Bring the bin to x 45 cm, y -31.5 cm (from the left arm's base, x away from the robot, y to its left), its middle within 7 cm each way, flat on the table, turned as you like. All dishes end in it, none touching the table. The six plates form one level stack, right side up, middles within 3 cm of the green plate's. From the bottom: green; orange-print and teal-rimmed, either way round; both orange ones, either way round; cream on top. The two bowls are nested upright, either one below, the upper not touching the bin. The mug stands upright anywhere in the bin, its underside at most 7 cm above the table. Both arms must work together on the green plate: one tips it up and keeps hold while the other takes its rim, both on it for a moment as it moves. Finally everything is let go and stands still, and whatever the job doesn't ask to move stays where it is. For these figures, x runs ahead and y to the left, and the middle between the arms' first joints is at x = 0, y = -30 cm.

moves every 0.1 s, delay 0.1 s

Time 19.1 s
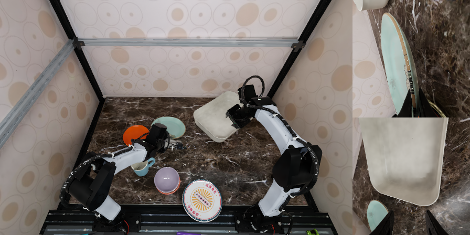C550 R574672388484590540557542429044 L492694377523569569483573433009

R521558476474498496500 L503451521520486486492
R515556474475499497500 L502450520522483488492
R510554474475500497500 L501449518523480489492
R506554474475500498500 L501449517524479489492
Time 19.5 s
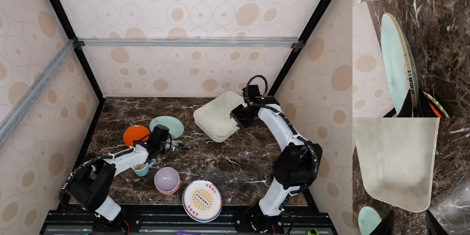C550 R579674388486592538559538429044 L491693377515567573484574435009

R505554474475501498500 L501450516523479488492
R505554474475501499500 L501452515523478487492
R505554474475502499500 L502453514523478486492
R505554474476502499500 L502455515521481485492
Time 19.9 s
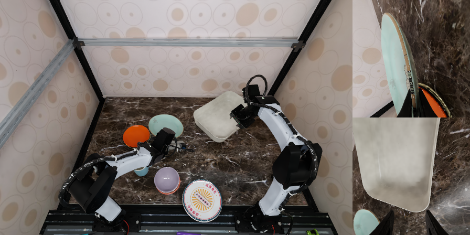C550 R579674388486592537560538430044 L492691375505562578485578439009

R505554474476502499500 L501458518519484484492
R505554474476502499500 L500460519518486484492
R505554474476502499500 L501460519517488484492
R505554474476502499500 L502461519517489484492
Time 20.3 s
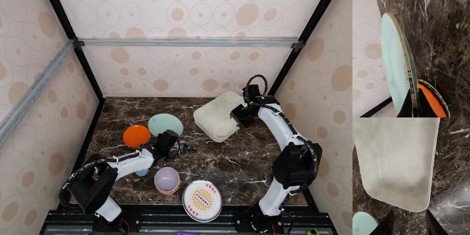C550 R579674388486592537560538430044 L492689374501559580487580441009

R505554474476502499500 L502461519517489484492
R505551475477502499500 L503461518517489484492
R505542477480502499500 L503461519517489484492
R503527483486501499500 L503461519517489484492
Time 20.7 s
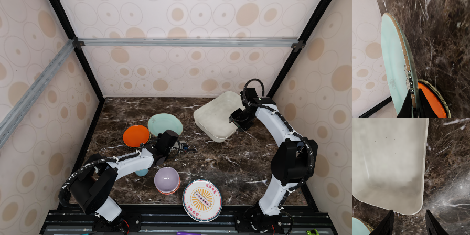C550 R580682385487595527560529426044 L492689374501559581487580441009

R502516488491501500500 L503461519517490484492
R502514489492501500500 L503461519517490484492
R502514489492501500500 L503461519517490484492
R502514489492501499500 L503461518516490484492
R501514489492501499500 L504461518517490484492
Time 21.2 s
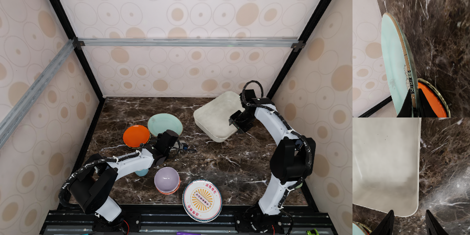C550 R580684384487596524560527425044 L492689374501559581487580441009

R501514489492501499500 L504462518516491484492
R501514489492501499500 L505462518516491485492
R501514489492501499500 L505463517516492485492
R501514489492501499500 L505463517516492485492
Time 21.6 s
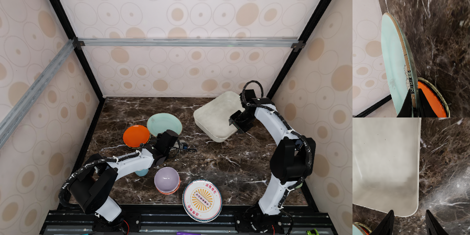C550 R580684384487596524560527425044 L491689375500559581489581442009

R501513490493501500500 L505463517516492485492
R501511493494501500500 L506463517515492485492
R500507495496500500500 L505463517515492485492
R500503498 L505464517515492485492
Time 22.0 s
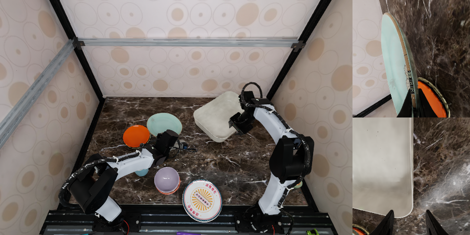C550 R580686382487597519560523423044 L491689375500558581489581442009

R500502499 L505464517515492485492
L506464517515493485492
L506464517515493486492
L506463517515493486492
R498513505501501500500 L506464517515493486492
R495524510503501500500 L506463517515493486492
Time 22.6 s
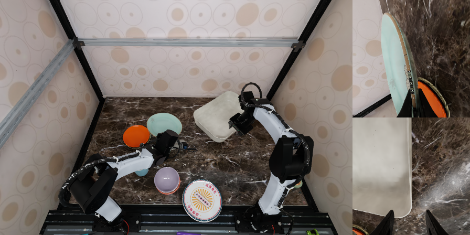C550 R580687382487598518560522423044 L491689375500558581490581442009

R495531510503501500500 L506464517515493486492
R495531511503501500500 L506463517515493486492
R494527509502500500500 L506464517515493486492
R494525507502500500500 L506463517515493486492
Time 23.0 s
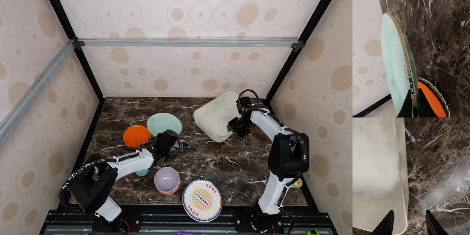C550 R580697382487598516558520421044 L491689375500558581490581442009

R494517505 L506464517515493486492
R495509504 L506464517515493486492
R496501505503499500460 L506464517515493486492
R496499505502499500460 L506464517515493486492
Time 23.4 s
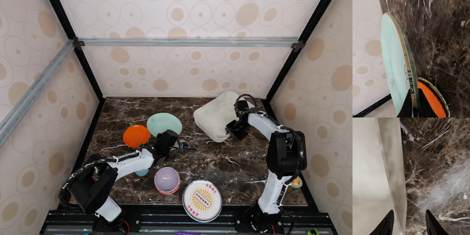C550 R580702382487598516558520421034 L491689375500558581490581442009

R497500503502499500477 L506464517515493486492
R498500501500499500495 L506464516515493486492
R498500501500499500495 L506467515514495488492
R498500501 L507471513511497490492
